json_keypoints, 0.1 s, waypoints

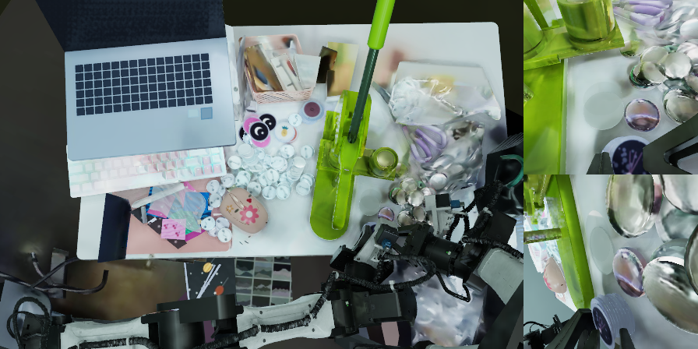R 246 -270 29, 33 76 -56, -22 -51 -83, 15. L 250 -226 31, 86 -19 -47, -28 -95 -13, 0. Camera 109 -32 954, 25 2 -97, 8 -100 0
{"right": {"points": [206.6, -361.2, 95.4, 250.1, -260.9, 43.0, 242.4, -278.7, 14.1]}, "left": {"points": [146.5, -204.0, 87.6, 247.2, -235.9, 29.8, 252.7, -216.8, 32.4]}}

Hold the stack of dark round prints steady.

{"right": {"points": [209.1, -354.8, 106.9, 251.6, -253.9, 54.7, 243.8, -271.9, 25.5]}, "left": {"points": [145.5, -202.3, 86.6, 246.3, -234.3, 28.8, 251.9, -214.6, 31.5]}}
